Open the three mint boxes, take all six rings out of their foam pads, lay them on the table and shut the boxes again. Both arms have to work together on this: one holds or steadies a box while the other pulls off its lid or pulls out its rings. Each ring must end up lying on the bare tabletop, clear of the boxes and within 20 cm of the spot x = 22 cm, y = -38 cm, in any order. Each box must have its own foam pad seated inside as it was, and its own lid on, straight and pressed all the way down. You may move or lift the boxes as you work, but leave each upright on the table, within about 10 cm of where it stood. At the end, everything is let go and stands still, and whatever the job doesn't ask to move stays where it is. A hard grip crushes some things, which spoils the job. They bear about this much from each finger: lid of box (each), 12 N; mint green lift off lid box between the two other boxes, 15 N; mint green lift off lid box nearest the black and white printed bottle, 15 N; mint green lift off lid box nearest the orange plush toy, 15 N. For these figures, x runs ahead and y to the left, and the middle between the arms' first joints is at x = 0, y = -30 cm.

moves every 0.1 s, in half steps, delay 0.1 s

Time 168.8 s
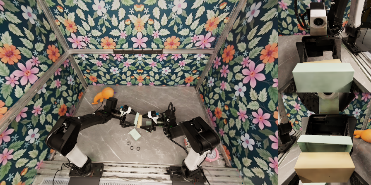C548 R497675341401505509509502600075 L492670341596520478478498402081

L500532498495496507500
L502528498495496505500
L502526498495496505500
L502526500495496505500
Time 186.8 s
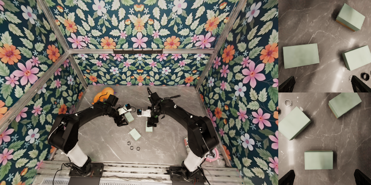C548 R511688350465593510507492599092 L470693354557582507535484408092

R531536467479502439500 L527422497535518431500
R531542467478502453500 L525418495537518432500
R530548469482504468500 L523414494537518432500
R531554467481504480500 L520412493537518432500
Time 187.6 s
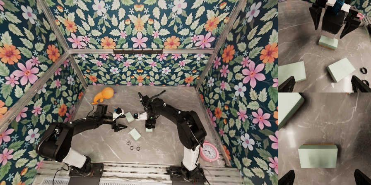C548 R513697350491599507506494600092 L472687347590542510518485403092

R511520472485502493500 L505426493529512455500
R514520470485502493500 L504434499527510464500
R514520468483502493500 L504436501525510466500
R514520468483502493500 L502442500524510468500
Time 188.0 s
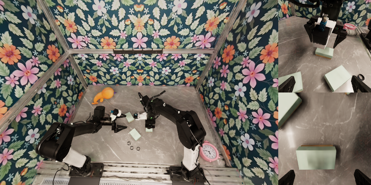C548 R513697351491599508506493600092 L473682345596525509512489401092

R514520466483502493500 L499448494523508466500
R514520466483502493500 L500448492523508466500
R514520466483500493500 L499446496523508474500
R514520466483500493500 L498442502524506480500
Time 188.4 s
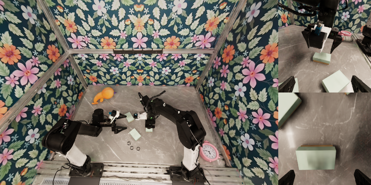C548 R513697351491599508506493600092 L474682344599512507509488401092

R514520466483500493500 L497444506523504486500
R514520466483500493500 L497458504518502491500
R514520466483500493500 L495470503513502494500
R514518468483500493500 L495474503511502496500
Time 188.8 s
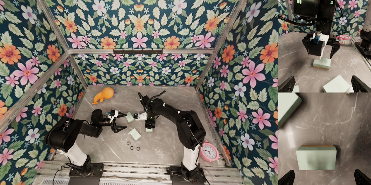C548 R513698350492599507506493600092 L474678344599508507507493401092

R511514474487500495500 L495474503511502496500
R506506481490500498500 L495474503511502496500
R503502486494500499500 L495474503511500496500
R500500490 L495474505511500496500
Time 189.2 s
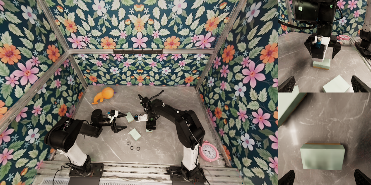C548 R515700348494600503506498600092 L474678344600508506507493400092

R500500490 L495474505511500496500
R500500492 L495474505511500496500
R500500492 L495474505511500496500
R500500492 L495474505511500496500
R500500492 L495476503511500496500
R500500492 L498478502511502496500
R500500492 L500484502509502498500
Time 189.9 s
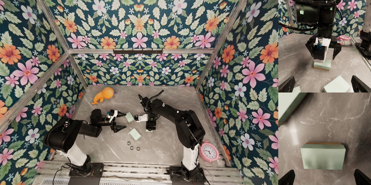C548 R515700347495600502506498600092 L474676344600506507507496400092

R499500494 L500490502
R499500496 L502492502
L501492504
L501492504
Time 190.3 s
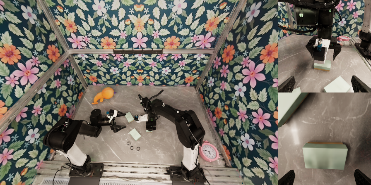C548 R515700347494600501506500600092 L474676344600506506506496400092

L501492504
L501492504
L501492504
L501492504
L500494502
L500496500
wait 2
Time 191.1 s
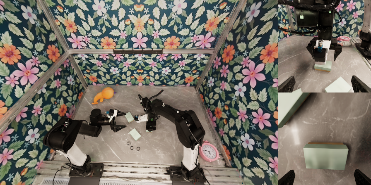C548 R515700347494600501506500600092 L474675344600506506506498400092

R497508504500504500500
R497516506500508500500
R499522506500506500500
R499526508
R496526509
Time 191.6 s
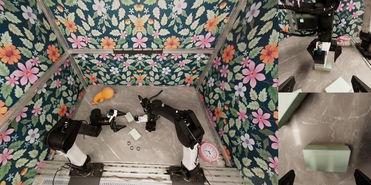C548 R515702346495600499508501600092 L474675344600506506506498400092

R496524511
R496516511
R496516511
R496516511
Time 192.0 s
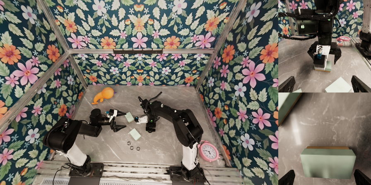C548 R515705346495600499509501600092 L474675344600506506506498400092

R496518509
R496518509
R496518509
R496516509
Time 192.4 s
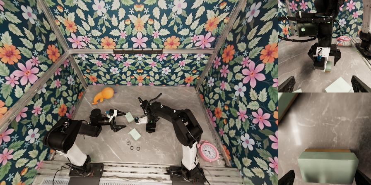C548 R515707346495600499509501600092 L474675344600506506506498400092

R497512507
R496508509
R496504509
R496504509
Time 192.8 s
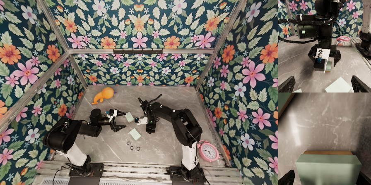C548 R515708346495600500509501600092 L474675344600506506506498400092

R497504507
R497504507
R497504507
R497504507
R497504507
R497504506
R499502504
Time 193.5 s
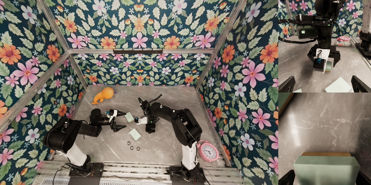C548 R515709347495600500509500600092 L474675344600506506506498400092

hold
hold
hold
R502500500500500500487
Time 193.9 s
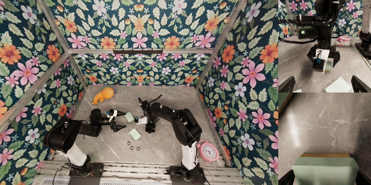C548 R515709347494600501509500600092 L474675344600506506506498400092

R502500500500500500487
R500498500500500500492
R500498502
R500498500
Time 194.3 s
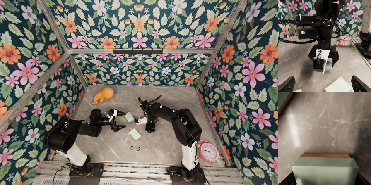C548 R515709347494600501509500600081 L474675344600506506506498400092

R500498500
R500476500
R502452500
R500430500
R495410503
R492410500504500513500
R491414494504500523500
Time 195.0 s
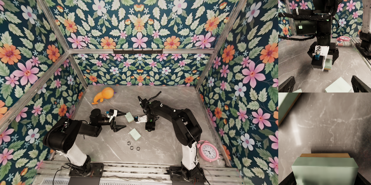C548 R514702347494600500509501600081 L474675344600506506506498400092

R492426490504498535500
R489436492502496545500
R489448494503496551500
R482450499503494558500
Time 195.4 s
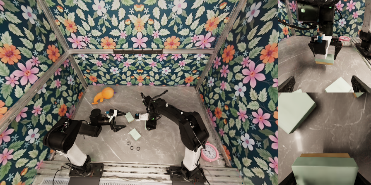C548 R513696345480598499509503600081 L474675344600505506506498400092

R474446499507492560500
R467442502511492563500
R465438504513492563500
R465438504512492565500
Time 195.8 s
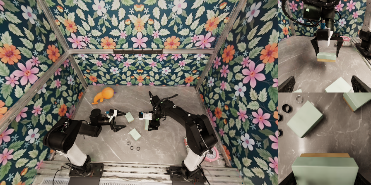C548 R512692343454589497508508599081 L474675344600505506506498400092

R466436506512492565500
R468434506512492565500
R469432504514492566500
R469428504516492566500
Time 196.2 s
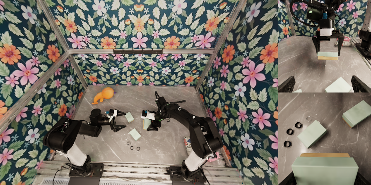C548 R509689342432573496506511599081 L474675344600506506506498400092

R471426503516492566500 L525500495500504500500
R471424505516494566500 L553502490500508500500
R473424505516494566500 L571502489500512498500
R477426506515496560500 L574502498500510498500
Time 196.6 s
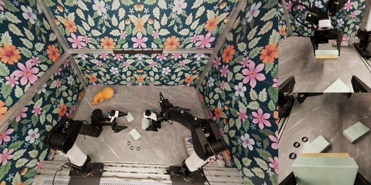C548 R506686341417555496502511599081 L478675342600505502502499400092

R482428509515496552500 L557500511
R482428511516496554500 L534498514
R480428508516496558500 L519498516
R479432506516496554500 L511502518496494501500
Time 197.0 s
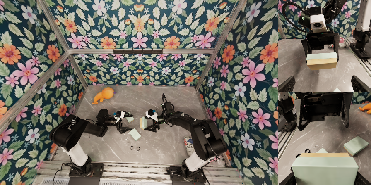C548 R503683340406535496500511599081 L485675340600505496496500400092

R475430512518496546500 L509502516
R479432516520496536500 L510504514
R481444515518496524500 L508506512
R478456508515496515500 L508506512
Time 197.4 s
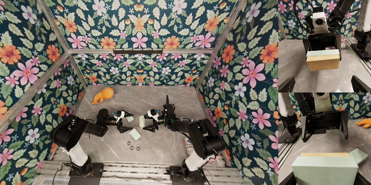C548 R501678341401517498500510600081 L486674341600505497497501400092

R477466506514496511500 L508506512
R479476504511498508500 L508506512
R482480507509500506500 L508506512
R489480506509502504500 L508506512
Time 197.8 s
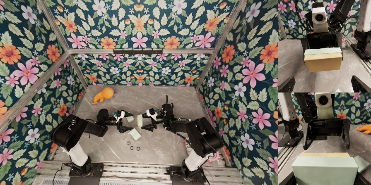C548 R497676340401512496497508600081 L486674341600505497497501400092

R494482509510502502500 L506506509
R498486510510504502500 L505506505
R498486510510504502500 L504504503
R498486510510504502500
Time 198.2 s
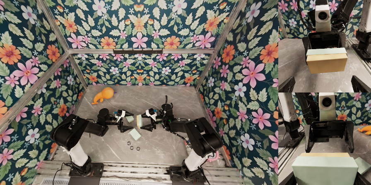C548 R497675340401512495496508600081 L486675342600505498499499400092

R498486510510504502500
R498484510510502502500
R498484510510502502500
R498484510510502502500
R499484508510502502500
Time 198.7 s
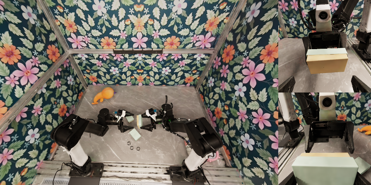C548 R497676340401512496497508600081 L487675342600505499499498400092

R498484510510502502500
R499484508510502502500
R499486508510502502500
R499484508510502502500
R498484510510502502500
R498484510510502502500
R499484508510502502500
R499484508510502502500
R499486508510502502500
R499484508510502502500
R499484508510502502500
R499484508510502502500
R498484510510502502500
R499486508510502502500
R499486508510502502500
R490486508508502501500
R484486511508502501500
R475486512508502501500
R473486515508504501500
R476490518506504501500
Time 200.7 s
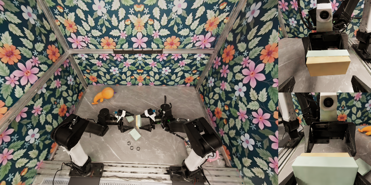C548 R494675340401513496496507600081 L487675342600505499499498400092

R479492516506504501500
R481490517506504501500
R479490514508504501500
R479488514507504503500
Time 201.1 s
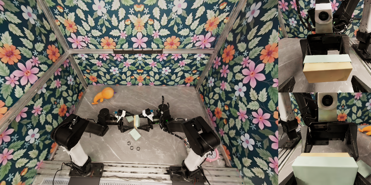C548 R491676340401514496497507600081 L487675342600505499499498400092

R479490514507504503500
R485488515506504503500
R491486515507504503500
R495484515507504503500
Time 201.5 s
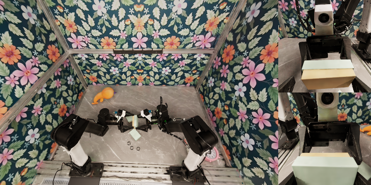C548 R489677340401514497498507600081 L487675342600505499499498400092

R495484513507502503500
R495484513507502503500
R496486511506502503500
R496486511506502503500
R496486511506502503500
R496486511507502503500
R496486511507502503500
R496486511507502503500
R496486511506502503500
R496486511506502503500
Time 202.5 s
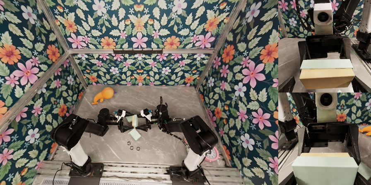C548 R489676341401514497498507600081 L487675342600505499499498400092

R496488509506502503500
R497490507
R497492507
R497492507
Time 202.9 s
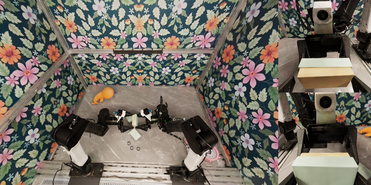C548 R489676341401513498498506600081 L487675342600505499499498400092

R499494508
R499494506
R497494506
R497494506
R497494506
R497494506
R499494506
R499494506
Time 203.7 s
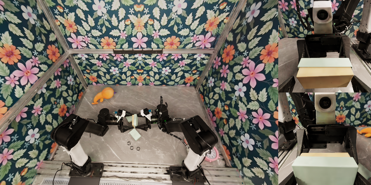C548 R489676342401513498499505600081 L487675342600505499499498400092

R499494504 L500500500500500500482
R499496504 L500500500500500500482
R499496504 L500500500500500500489
R500496502
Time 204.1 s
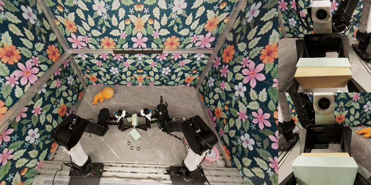C548 R489675342401513498499505600081 L487675342600505498498498400076

R500496502
R500496502
R500496502
R500496502
R500496502
R500496502
R500496502
R500496502
R500496500
hold
hold
hold
R500496500
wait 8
R510496500
R522494500
R533492498
R540492495
R546494494 L496502499
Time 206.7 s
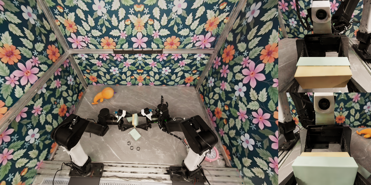C548 R491674343401512498498504600081 L487674343600505499499499400076

R544502492499500496500 L496504497
R542518496493504480500 L497506495
R539534499488508465500 L497506493
R533550500481510452500 L497506493
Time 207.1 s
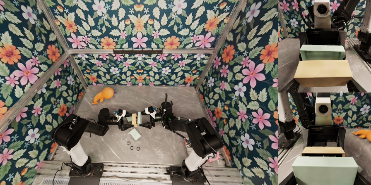C548 R496671344401515500500501600081 L487674343600505500500499400076

R533568500476514445500 L497504493
R538584493471516438500 L497504493
R543590490469516435500 L497504493
R543586488469516435500 L497504493
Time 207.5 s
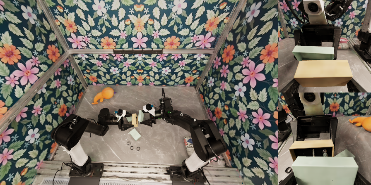C548 R499675349407537505508505600081 L487674343600505500500499400076

R543582490471516436500 L497504493
R545586488469516435500 L498504491
R544590484467514435500 L499504494
R544590482468514433500 L499502496
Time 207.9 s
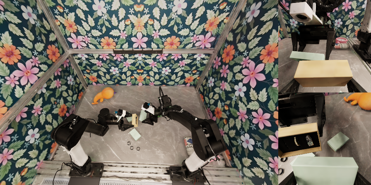C548 R503681352420559511519508598081 L487675342600505499499498400076

R546586482468514433500 L499502496
R546582480470514433500 L499502496
R550580481469514435500 L499502496
R553578477467516435500
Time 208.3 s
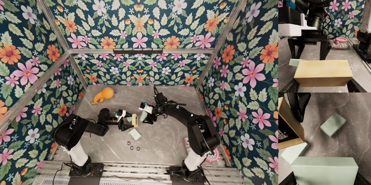C548 R505688355439578511528508596081 L487675342600505499499498400076

R555576478468516433500 L499502496
R555572478468516433500
R557570476468516433500 L499502496
R560570473468516433500
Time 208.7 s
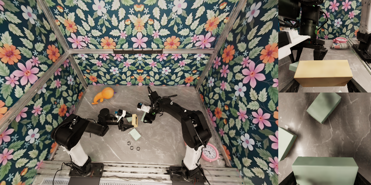C548 R508693358459591509536508593081 L487675342600505499499498400076

R561568469468516433500
R557564466471514438500
R556562464472510444500
R552548459476506457500
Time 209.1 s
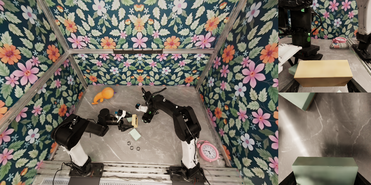C548 R511700361482598505545504589081 L487675342600506499499498400076

R546544460477504469500
R542538459482502478500
R536540462483500483500
R534540462483498483500
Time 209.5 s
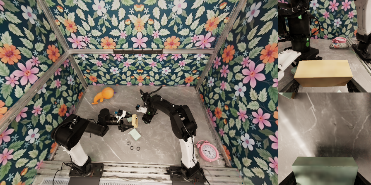C548 R513704361490599504549502587081 L487675342600506499499498400076

R534544460481498482500
R532548459481498484500
R532550457481498484500
R532550457481498484500
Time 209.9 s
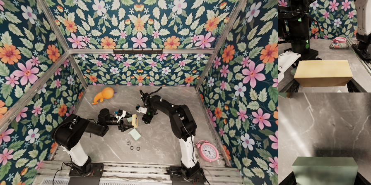C548 R513706361491600504549501587081 L487675342600506499499498400076

R532546457481498484500
R532540459483498485500
R532536457483498485500
R532532457481498484500
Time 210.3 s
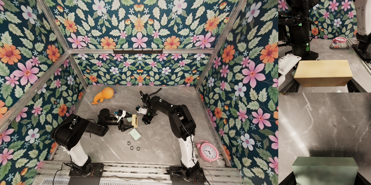C548 R513708361491600503549501587081 L487675342600506499499498400076

R532530457481498484500
R532530457481498484500
R532530457481498484500
R532530457481498484500
R532528457481498484500
R530526459482498486500
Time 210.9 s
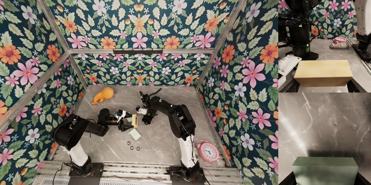C548 R514710360493600502549502587081 L487675342600506499499498400076

R525518466486498489500
R519510473489498492500
R517508477491498494500
R517508477491498494500
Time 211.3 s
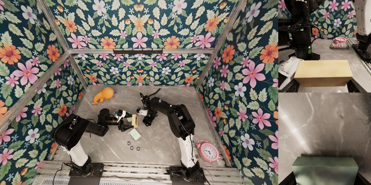C548 R515711359495600499549503587081 L487675342600505499499498400076

R517506477491498494500
R514504480491498494500
R514504480491498494500
R514504480491498494500
R514504480491498494500
R514504480491498494500
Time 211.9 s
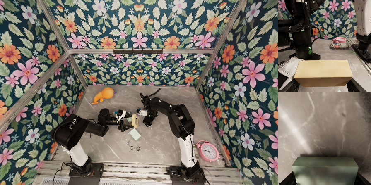C548 R516711358495600498549504587081 L487675342600505499499498400076

R511504484493498495500
R508504487494498497500
R505504493
R505504495
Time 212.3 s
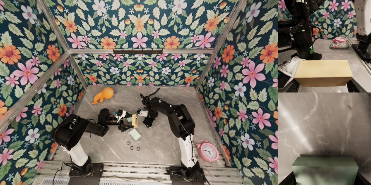C548 R517711356497600496549505587081 L487675342600505499499498400076

R503504494
R503504494
R503504494498498498512
R503504494498498498512
R503504494498498498508
